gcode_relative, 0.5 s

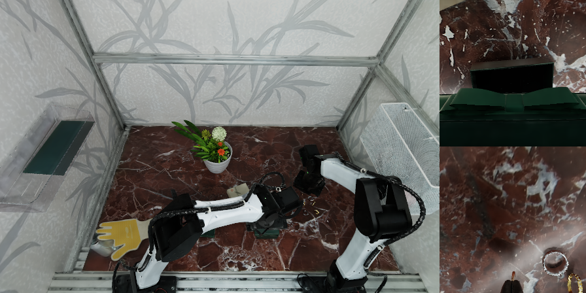R 345 -285 40, 13 -10 -99, -59 -81 1, 1. L 191 -97 88, 18 -19 -97, 0 -98 19, 84. Camera -114 75 885, 63 -1 -77, 0 -100 1

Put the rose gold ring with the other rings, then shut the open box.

T1 G91 G1 X-0.3 Y0.0 Z0.7 A0.0 B-0.1 C0.4 S0.0
T2 G91 G1 X-0.5 Y1.5 Z-1.8 A0.2 B0.1 C0.0 S82.1
